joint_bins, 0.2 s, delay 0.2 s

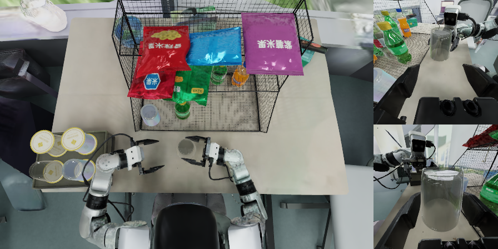R joints -16 -24 13 -3 27 1 60, 249 1 103, 21 98 4, 98 -21 0, 69. L joints -9 53 7 -22 -36 25 -67, 229 98 124, 21 -91 -35, -97 -22 1, 81. Camera 136 -3 843, 26 0 -96, -3 -100 -1

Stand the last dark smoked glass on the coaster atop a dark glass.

128 131 131 133 125 123 130 170 125 125 124 132 130 124 125 255
